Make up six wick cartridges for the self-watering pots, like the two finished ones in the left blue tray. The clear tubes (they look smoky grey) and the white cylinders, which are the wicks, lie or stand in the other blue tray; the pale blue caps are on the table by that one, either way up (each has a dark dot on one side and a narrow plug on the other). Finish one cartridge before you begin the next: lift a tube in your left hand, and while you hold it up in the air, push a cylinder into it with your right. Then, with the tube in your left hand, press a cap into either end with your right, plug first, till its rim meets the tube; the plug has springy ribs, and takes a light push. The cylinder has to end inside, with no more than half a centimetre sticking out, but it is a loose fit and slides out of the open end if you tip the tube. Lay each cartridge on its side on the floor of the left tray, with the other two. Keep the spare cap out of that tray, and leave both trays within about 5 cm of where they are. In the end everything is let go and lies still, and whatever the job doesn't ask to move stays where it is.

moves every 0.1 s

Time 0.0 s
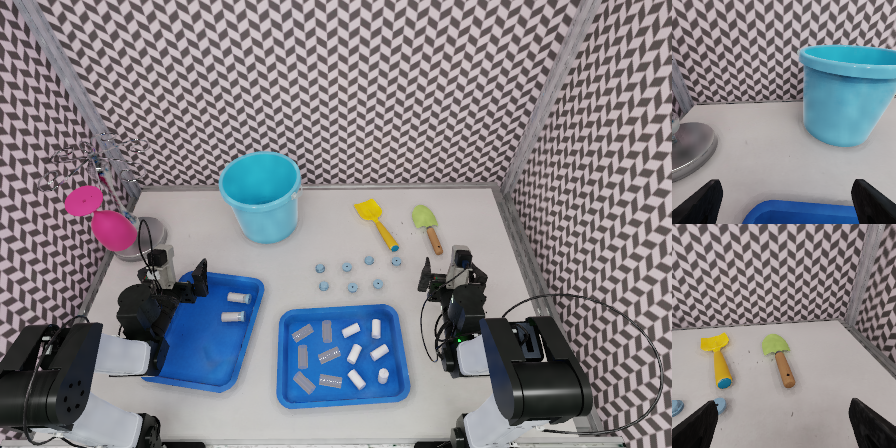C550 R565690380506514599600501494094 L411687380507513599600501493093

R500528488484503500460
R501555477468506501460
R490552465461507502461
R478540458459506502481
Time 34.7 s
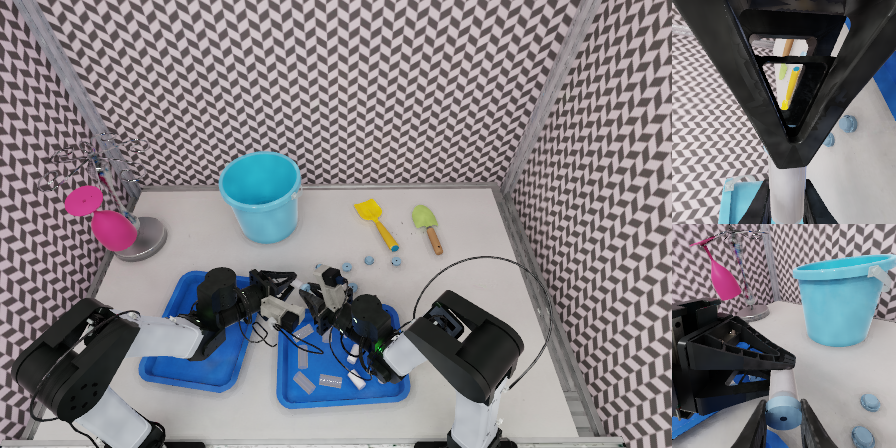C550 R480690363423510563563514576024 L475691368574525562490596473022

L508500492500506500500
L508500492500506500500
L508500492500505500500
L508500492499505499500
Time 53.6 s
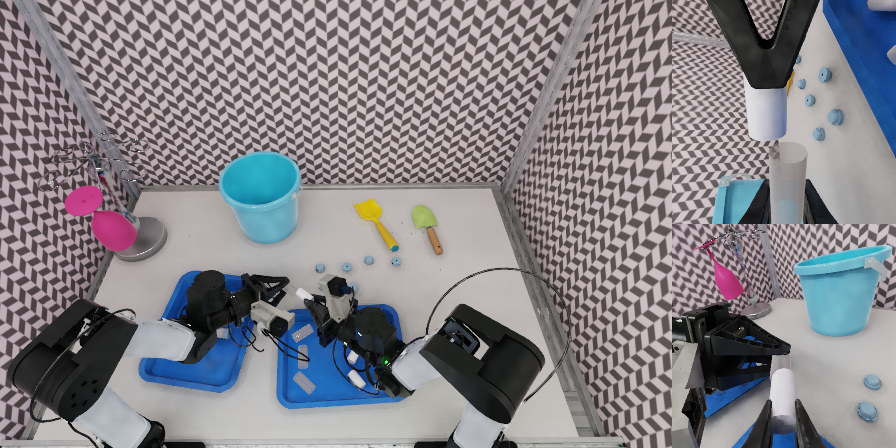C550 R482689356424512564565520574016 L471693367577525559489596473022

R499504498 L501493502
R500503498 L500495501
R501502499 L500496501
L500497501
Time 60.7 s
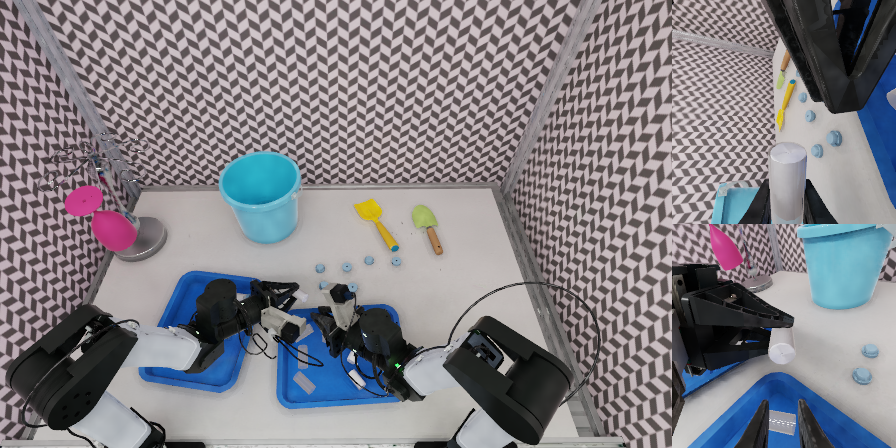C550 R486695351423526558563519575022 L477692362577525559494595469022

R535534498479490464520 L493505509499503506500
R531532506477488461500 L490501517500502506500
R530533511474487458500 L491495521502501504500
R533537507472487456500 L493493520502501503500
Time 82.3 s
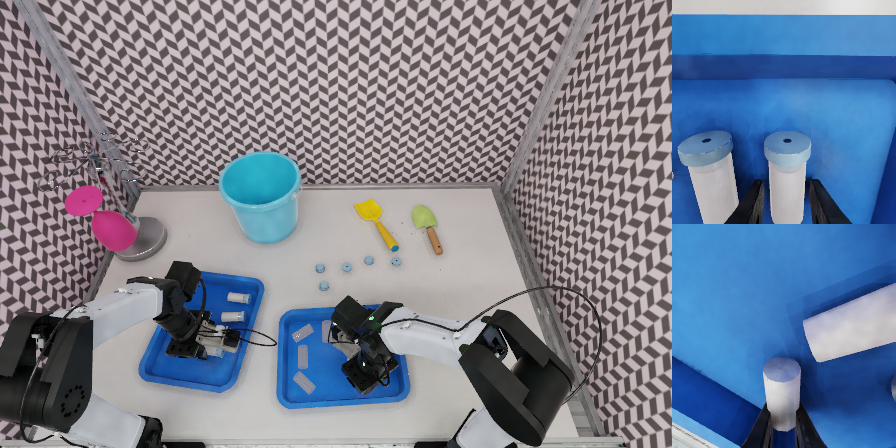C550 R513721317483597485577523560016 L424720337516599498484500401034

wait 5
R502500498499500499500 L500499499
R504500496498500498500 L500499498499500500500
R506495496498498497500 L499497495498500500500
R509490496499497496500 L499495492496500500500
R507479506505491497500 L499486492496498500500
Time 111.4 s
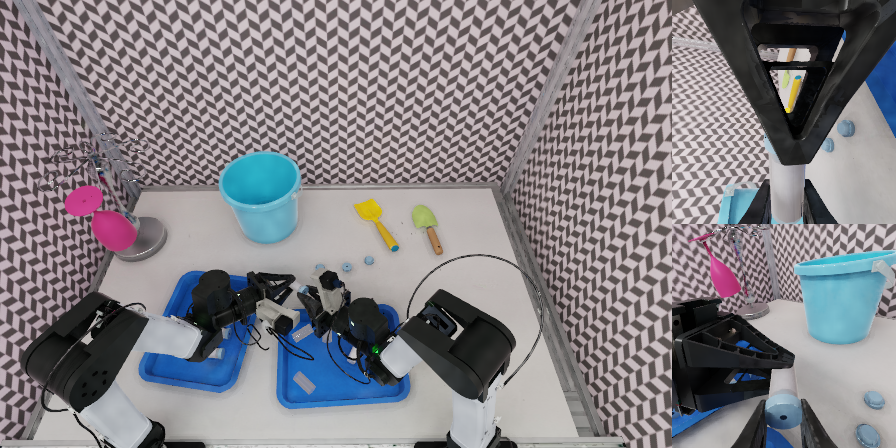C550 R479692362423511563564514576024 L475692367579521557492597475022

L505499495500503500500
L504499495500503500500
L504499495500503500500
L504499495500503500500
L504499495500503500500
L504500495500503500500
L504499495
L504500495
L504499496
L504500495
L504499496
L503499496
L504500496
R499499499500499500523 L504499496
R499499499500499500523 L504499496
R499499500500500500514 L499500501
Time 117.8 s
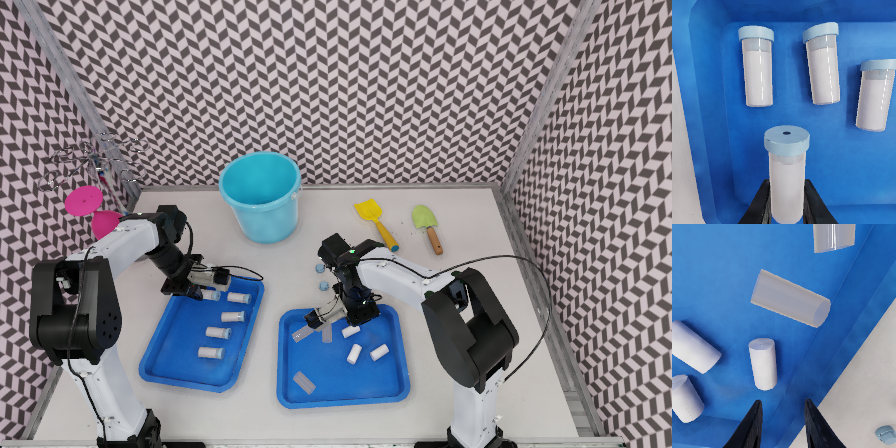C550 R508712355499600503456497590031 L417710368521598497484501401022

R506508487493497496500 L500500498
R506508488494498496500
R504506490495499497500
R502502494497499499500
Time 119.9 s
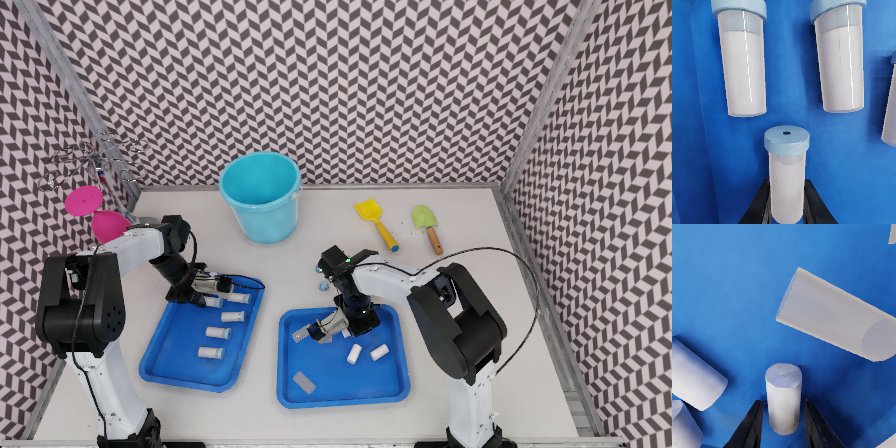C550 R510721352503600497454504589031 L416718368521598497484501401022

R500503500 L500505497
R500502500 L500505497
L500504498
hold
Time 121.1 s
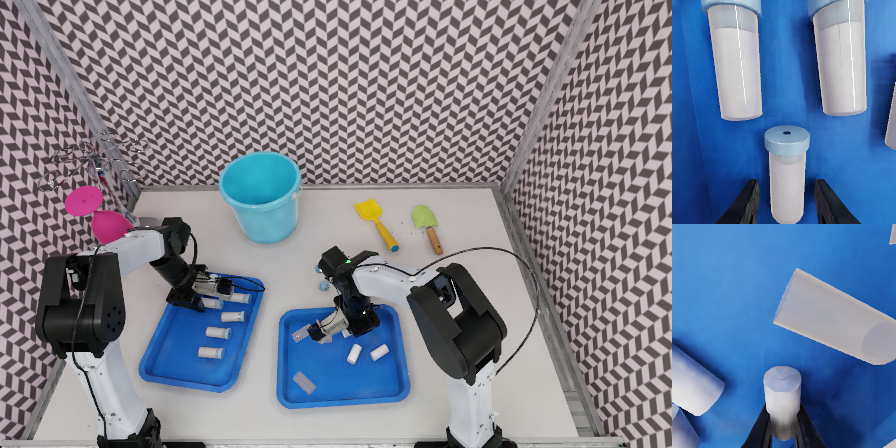C550 R510722352502600498454503589016 L416719367521598497484501401041

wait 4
R502500498 L500499498
R503500496498500499500 L500499497
R503496496498499498500 L500496496498500500500
R503491495498498498500 L500494494497500500500
R504479500501496501500 L500487493497500500500
R503468507504494504500 L500480495497500500500
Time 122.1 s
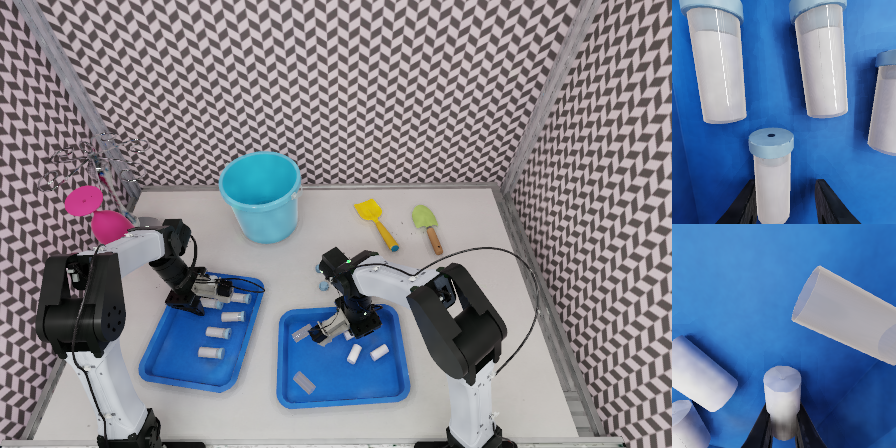C550 R511721350504600495453506588016 L416719365521597493484496401041

R508453518512490511500 L503469498500500501500
R513440527518488516500 L506461500
R529436530523489519500 L521461491503504502500
R540442528525489519500 L534462483503507503500
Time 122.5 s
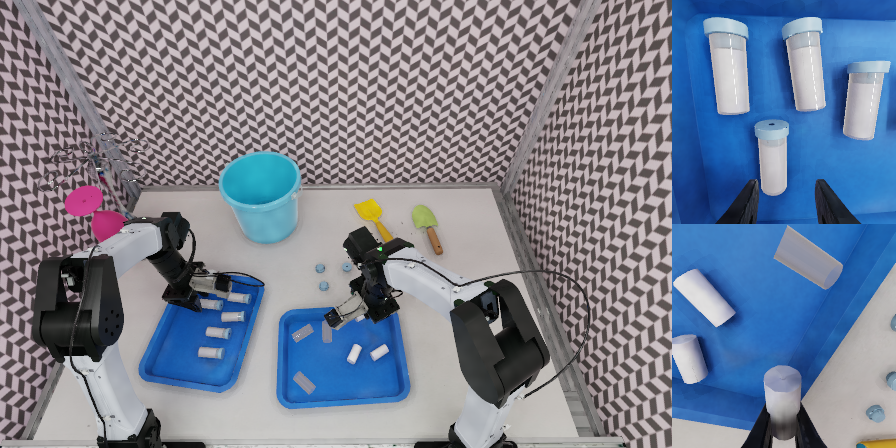C550 R518706357489599509449486585016 L418712364520598492484495401041

R543454524523491516500 L550472470501512503500
R539460524522493513500 L556483459498513503500
R525469520518494509500 L559492450495514504500
R516475516515495507500 L560495449495514504500
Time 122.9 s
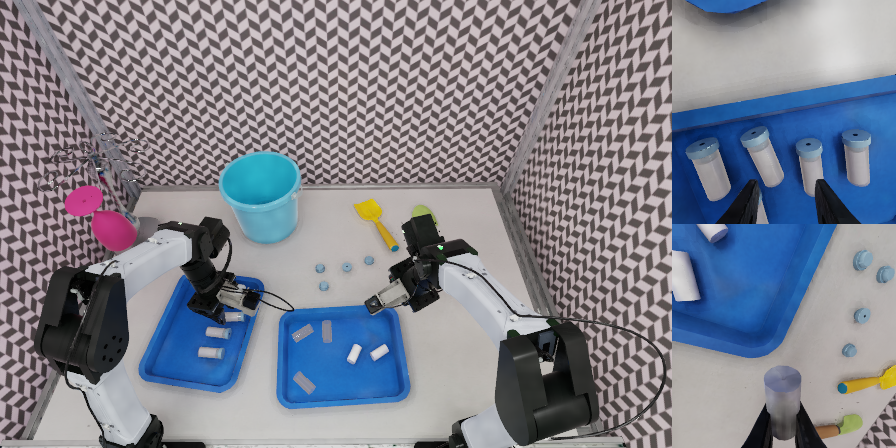C550 R533696362478594524452468581016 L438708351515598485467491406041

R505482511511495504500 L559494451496514504500
R500486508508495503500 L556493453497513504500
R498488507507496502500 L557493453497513504500
R498488506507497501500 L559493452497514503500
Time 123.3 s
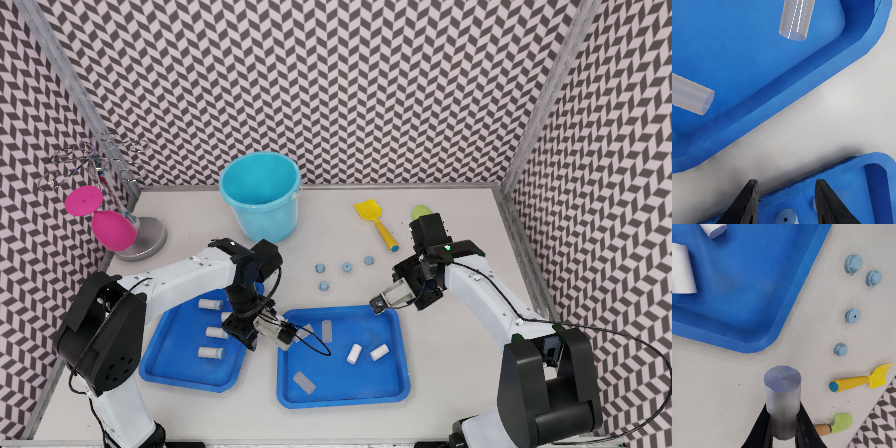C550 R533695362475593526450464579016 L457708335507597478450484415041

R499488507507499501500 L560496456498515503500
R500488507507499501500 L560500461498514502500
R500490506506499501500 L548504471498511501500
R500493504504500500500 L536505478498508500500
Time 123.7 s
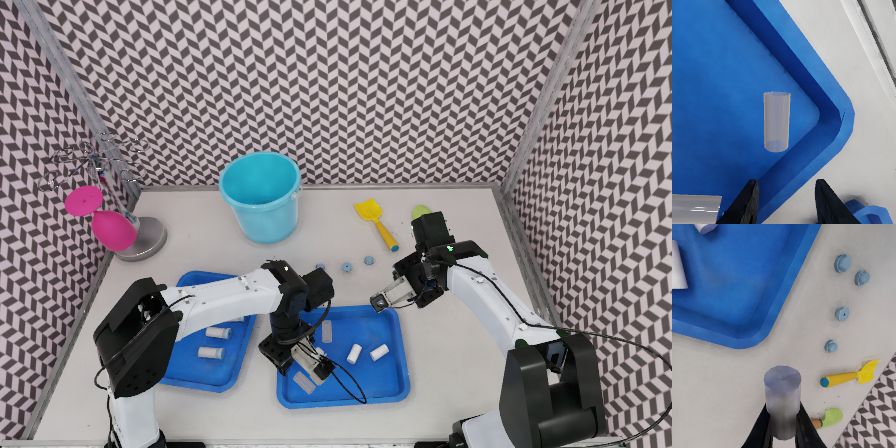C550 R533692364474592530449461577016 L474709324499597476437481425041

R500497502 L520504487498504499500
L512503492
L508500495
L508498496
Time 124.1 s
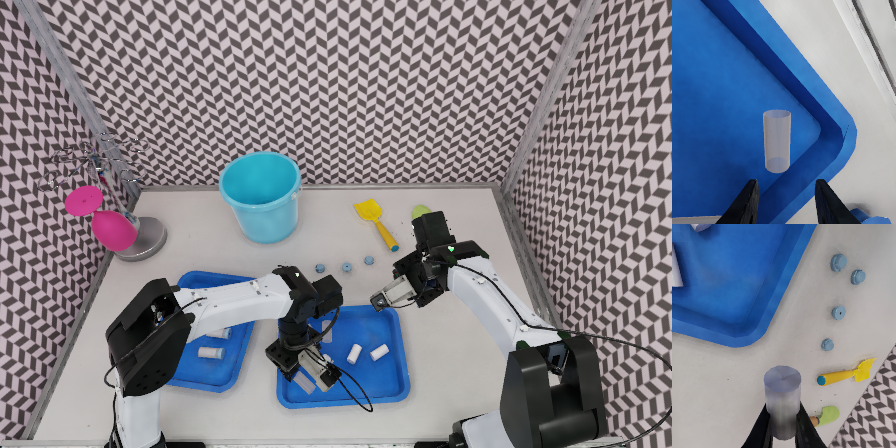C550 R533692364473591531449459576016 L476711322497597475436479427041

L508499495
L508499495
L508499496
L508499495
L507499496
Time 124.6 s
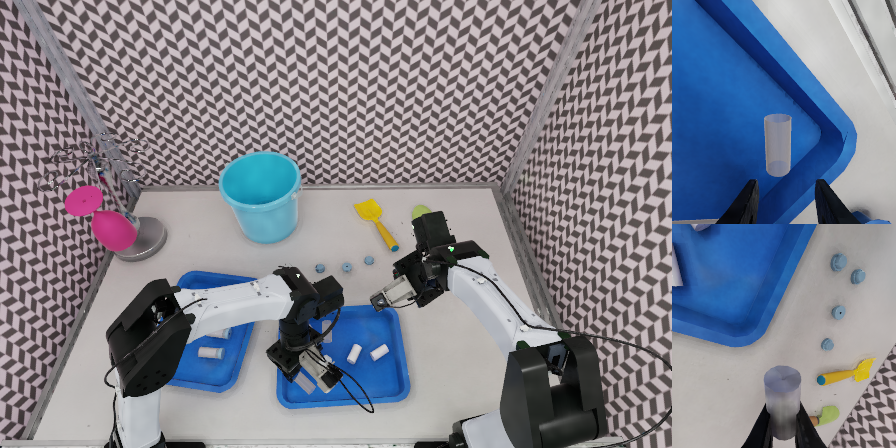C550 R533692364474591531449459576016 L477711321498597474435479427041

L505499497
L503499499
hold
hold
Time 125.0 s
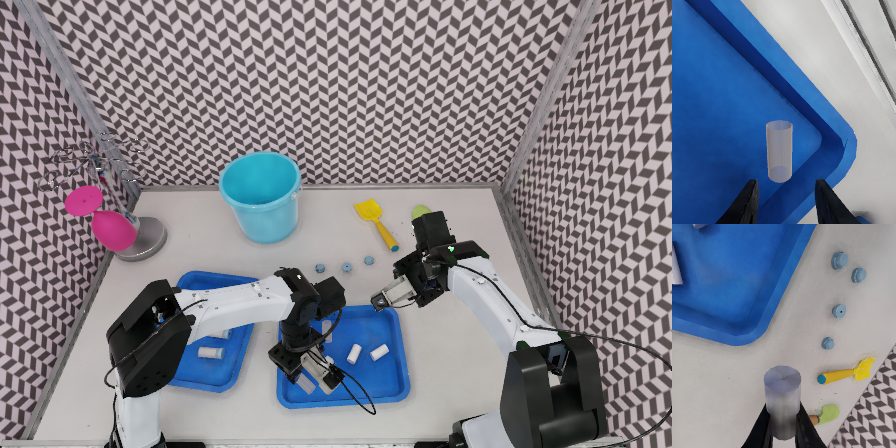C550 R533692364474591531449459576016 L479711320499597474434480427041

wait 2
L502502502
L504504503502500499500
L504510503
L503515502
L499521500
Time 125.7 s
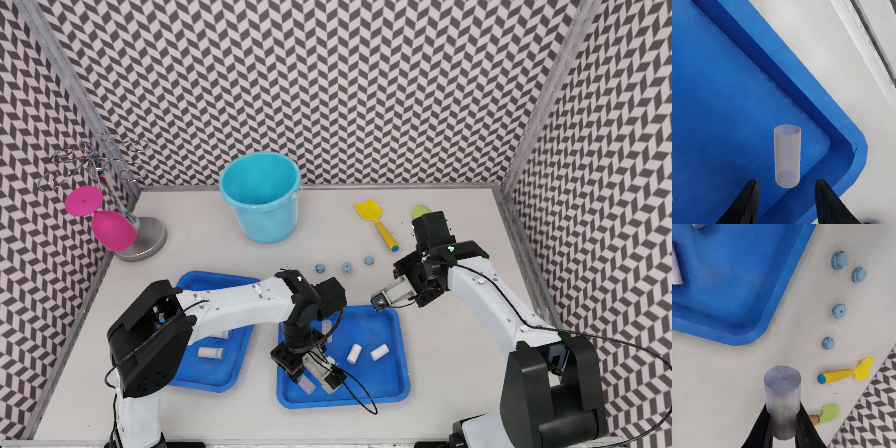C550 R533692364474591531449459576016 L480713321501597475434482427041

L496524498499500502500
L496520498
L497515499499500502500
L499508500
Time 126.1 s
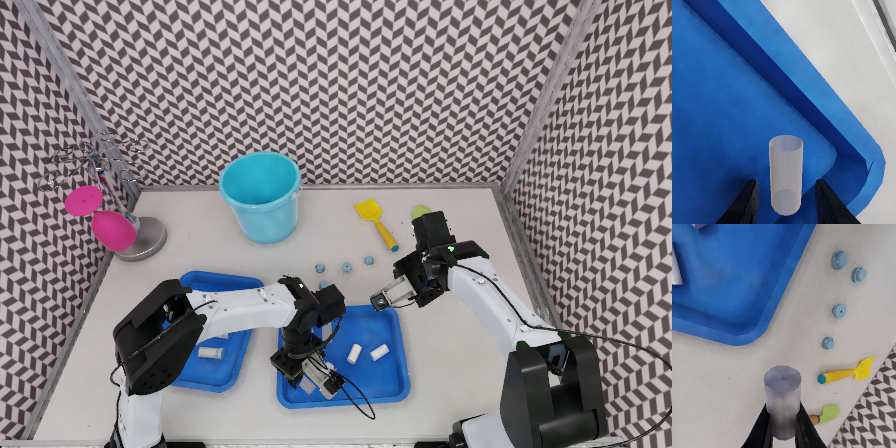C550 R533692364474591531449459576016 L479718320500597474434480427041

L499506500
L498504500
L498504500
L498504500
L498504500
L498503500
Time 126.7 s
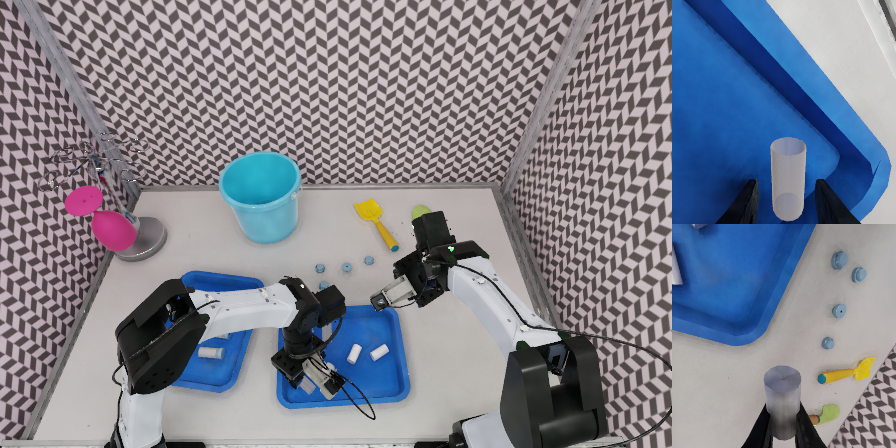C550 R533692364474591531449459576016 L479719320499597474435480427041

L498502500
hold
hold
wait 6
L499501500500500501476
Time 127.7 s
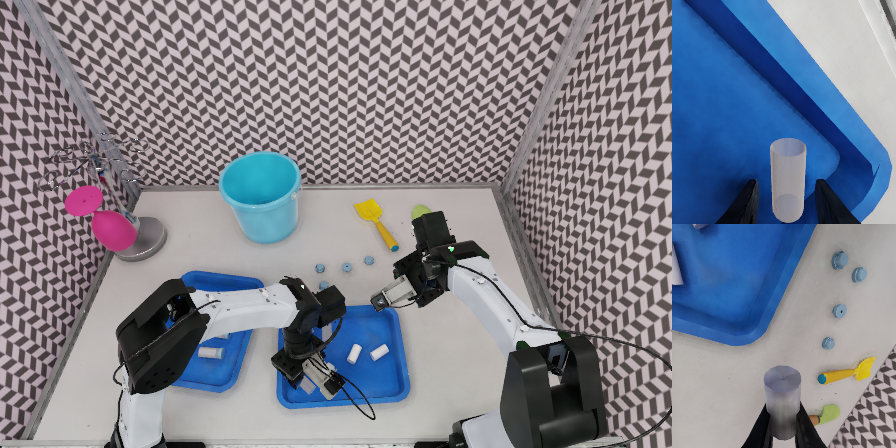C550 R533692364474591531449460576016 L479719320499597474435480427036

L499501500500500501476
L499500500501500500486
L500499501501500500495
L500499501501500500495
L500499501501500500495
L498499500500500501505
L496498498
L495492497499499503500
L493486495498497504500
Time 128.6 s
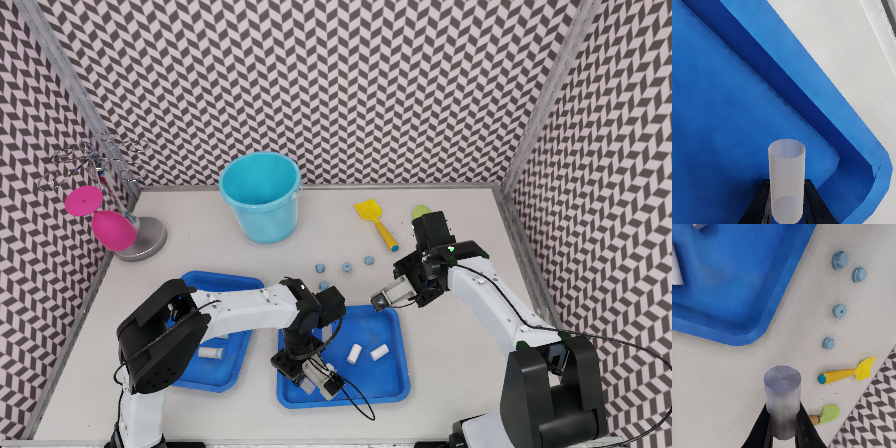C550 R533692364474591531449460576016 L478719320498596473435479427022

L495474500498491503500
L499463506499485502500
L504456518501475499500
L504454526502466497500
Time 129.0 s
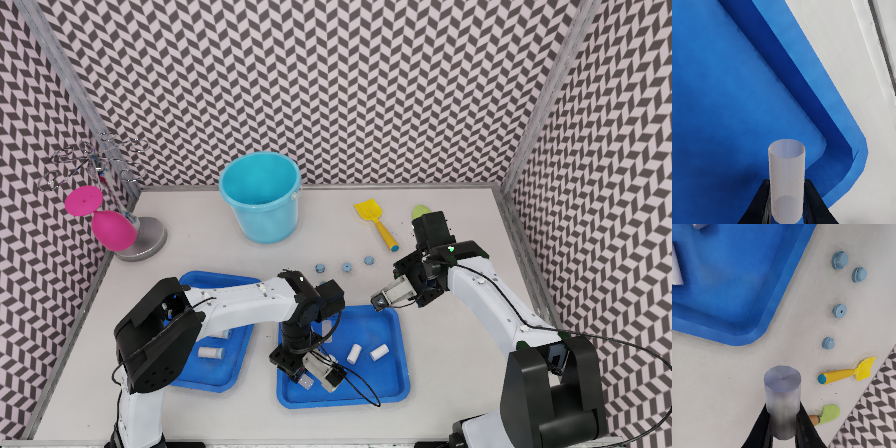C550 R533692364474591531449460576016 L477714322498596472447476419022

L499458530501458497500
L498463531500454498500
R499499503501500501500 L498465532499451497500
R498497506503500502500 L500465535500449497500
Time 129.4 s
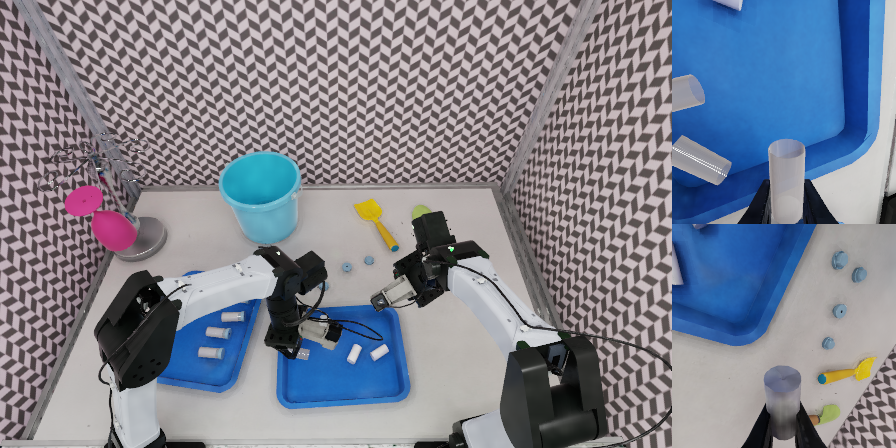C550 R533692364474591531449460576016 L474707332508597475489476404022

R490493513507500505500 L500463535501449496500
R481489520512500508500 L501462537502450496500
R465485526519499513500 L501463536502451495500
R450480529525497516500 L501463538502452495500
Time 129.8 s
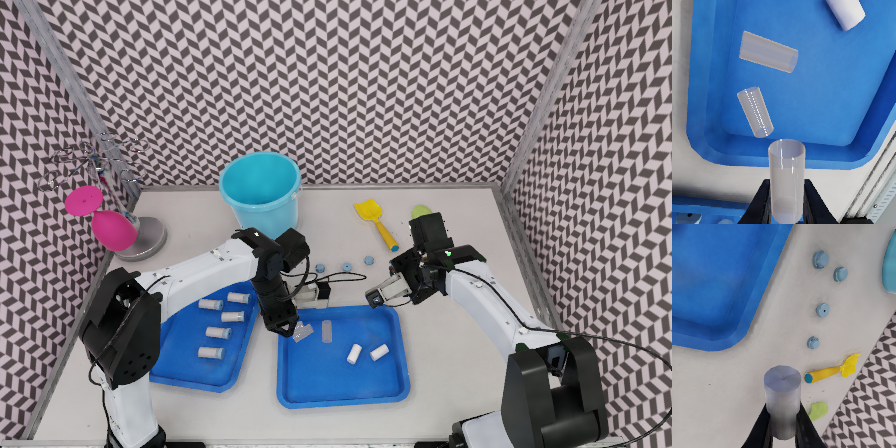C550 R529691368470587540452450572016 L472701342516597482536477410022

R434475530531494521500 L502464537503457495500
R425469532535493524500 L503464536505461494500
R421474528534492525500 L504468528505471494500
R419478524532491525500 L503472522505479494500
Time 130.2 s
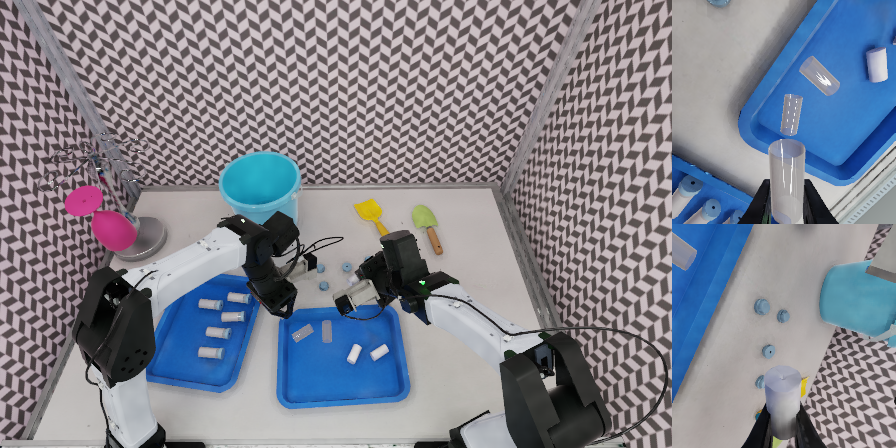C550 R507689372451567556457426551016 L471697350521597488566477428022

R428489518526493521500 L504475517506488495500
R438497512520495517500 L505477514507493495500
R453493507516498513500 L506478512507496495500
R464489504513499510500 L505479511507497495500
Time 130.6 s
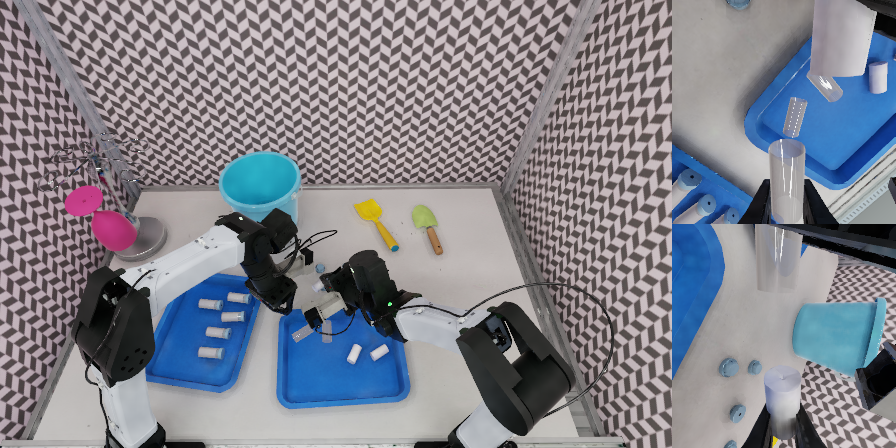C550 R488693371438553558462415537016 L470696351522597489571477433022

R476486504510501508500 L505479511507498495500
R484489503507501506500 L505479511507499495500
R491493504505502504500 L505481510507499495500
R495496504503502503500 L503488507505499497500
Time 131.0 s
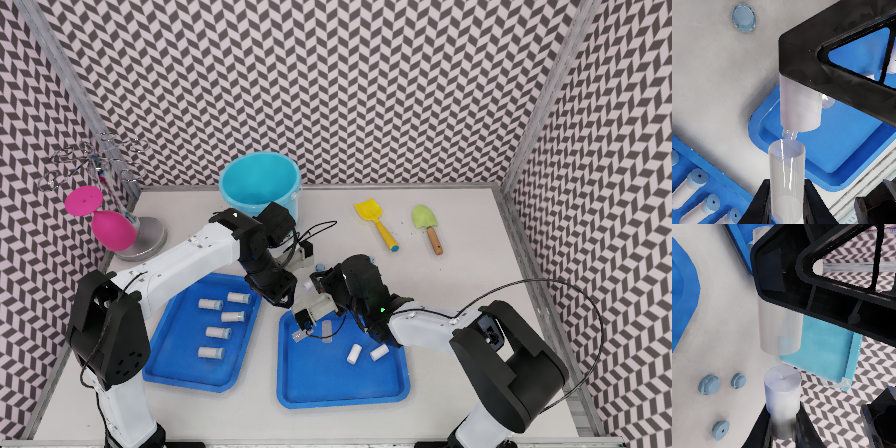C550 R484690370436547560466412533016 L472691353525597495570478433022

R496498505503502502500 L501496503
R497498505503501502500
R496498504503501502500 L500502501
R496499504503501502500 L499502500
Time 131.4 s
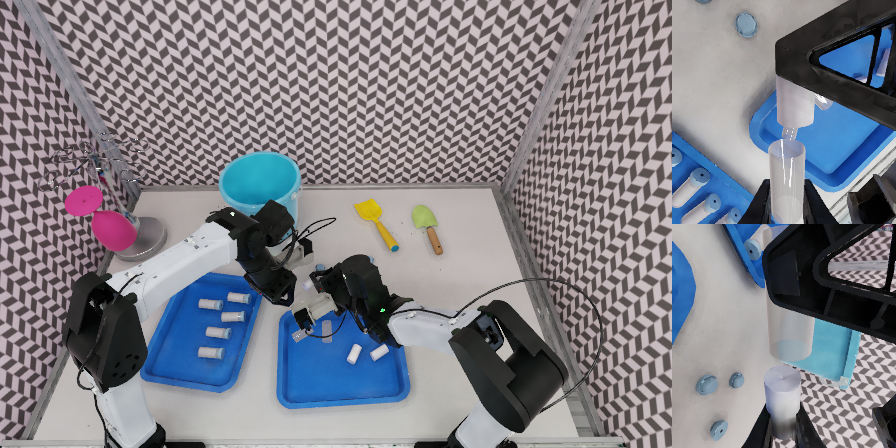C550 R484690371436546561466411532016 L472690353526596496571478433022

R497499503 L499502500
R498499502 L499503500
R499498502 L499503500
R499498501 L500503500
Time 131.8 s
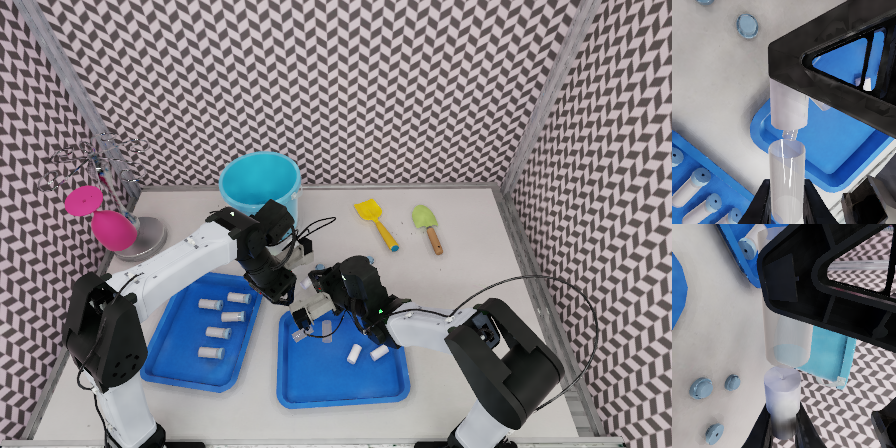C550 R483690371436544562468410530016 L472690354526596496571478433022

L500503500
L500502500
L500502500
R498501498498501501500 L500502500
R496501496497501502500 L500502500
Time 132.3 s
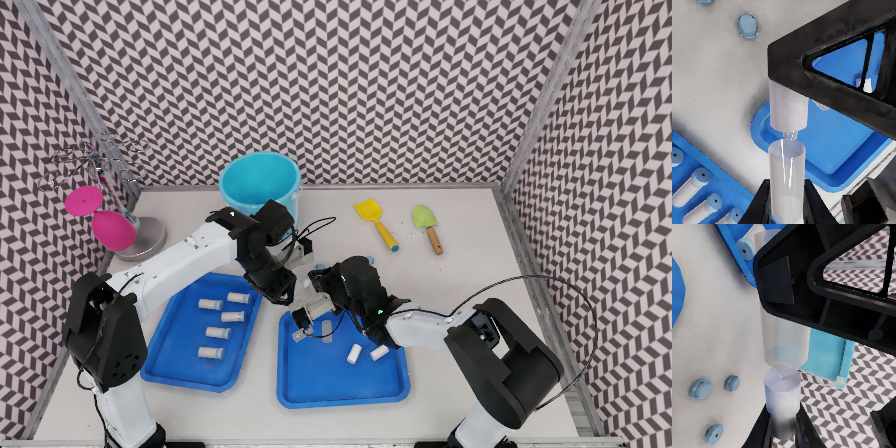C550 R483689371436544562468410531016 L472690354526596496571478433022

R495501495497501502500 L500502500
R495501495498500501500 L500502500
R495501495
R495501495499499500500
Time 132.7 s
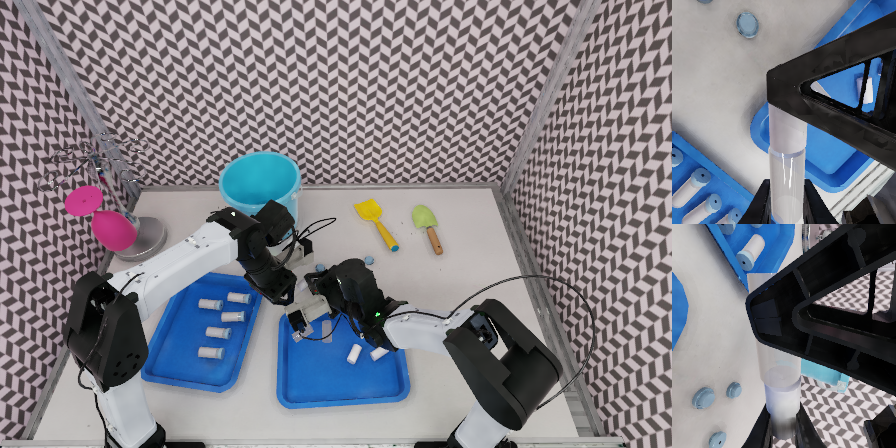C550 R481689369435544561470410532016 L472691354526597496571478433022

R495501495499498500500
R495501495
R495501494499498500500
R493501493499497500500
